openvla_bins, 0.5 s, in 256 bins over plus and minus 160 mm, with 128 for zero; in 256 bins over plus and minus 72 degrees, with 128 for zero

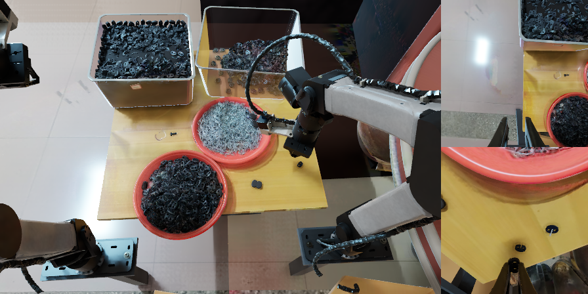R 195 13 737, -1 50 87, 46 -77 44, 11. L -364 -128 535, -2 3 100, 100 -8 2, 20. Camera 714, 0 -50 -87

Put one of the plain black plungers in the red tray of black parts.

71 134 114 128 128 128 21 128 128 128 128 128 128 56
